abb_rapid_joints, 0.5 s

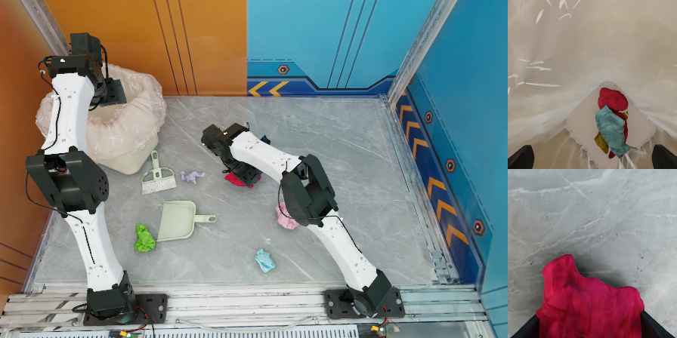R joints 43 145 128 -73 21 91, 394 -12 25, 25 -27 -93, -74 -67 0, 68. L joints 7 127 135 -68 -17 -10, 522 415 221, 44 35 -83, 41 -90 -16, 92. Camera -110 1 851, 53 -3 -85, -3 -100 2
T_ROB_R: MoveAbsJ [43.4,144.6,127.6,-72.9,20.8,91.4], vmax, fine, tool0;
T_ROB_R: g_MoveTo 68.2;
T_ROB_L: MoveAbsJ [6.7,127.4,135.2,-68.0,-16.6,-10.3], vmax, fine, tool0;
T_ROB_L: g_MoveTo 91.9;

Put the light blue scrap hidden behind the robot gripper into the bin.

T_ROB_R: MoveAbsJ [43.9,143.9,127.3,-73.5,23.2,91.9], vmax, fine, tool0;
T_ROB_R: g_MoveTo 65.9;
T_ROB_L: MoveAbsJ [6.5,123.1,135.6,-65.9,-18.9,-10.7], vmax, fine, tool0;
T_ROB_L: g_MoveTo 92.2;
